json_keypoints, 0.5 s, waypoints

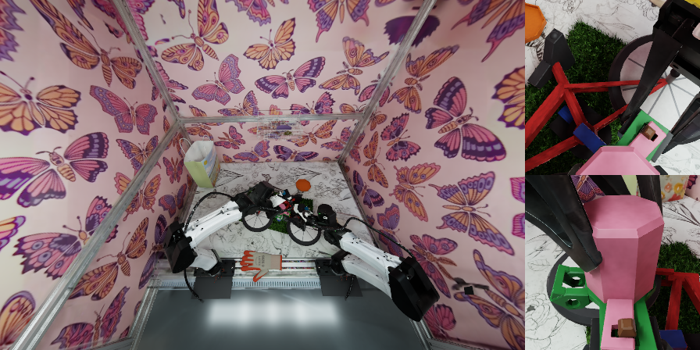R 208 -76 163, 37 89 -28, 92 -38 1, 36. L 224 -29 217, 23 -68 -70, -95 -31 -1, 40. Camera -116 49 883, 64 1 -77, 0 -100 -2
{"right": {"points": [164.0, -182.3, 196.4, 182.2, -65.1, 163.2, 234.0, -86.4, 163.5]}, "left": {"points": [196.8, 52.7, 301.0, 195.6, -37.9, 216.9, 252.3, -19.7, 217.6]}}

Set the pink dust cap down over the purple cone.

{"right": {"points": [164.3, -182.6, 196.0, 184.4, -66.1, 163.1, 231.8, -85.4, 163.6]}, "left": {"points": [182.7, 45.6, 299.8, 215.2, -33.6, 215.2, 232.7, -24.0, 215.3]}}
